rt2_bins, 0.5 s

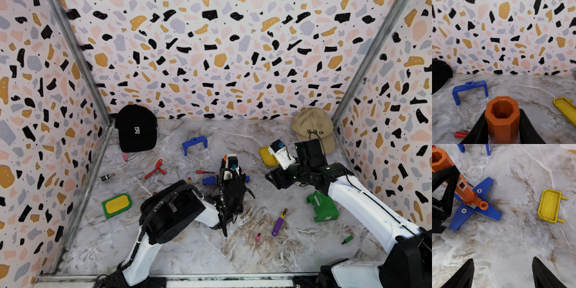R 328 -164 171, 53 38 -76, 59 -81 0, 63. L 388 -1 151, 100 7 0, 7 -100 1, 32. Camera -139 70 867, 65 -3 -76, -2 -100 3

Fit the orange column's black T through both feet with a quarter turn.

0 128 128 128 128 128 128 80 128 128 123 128 128 128 203
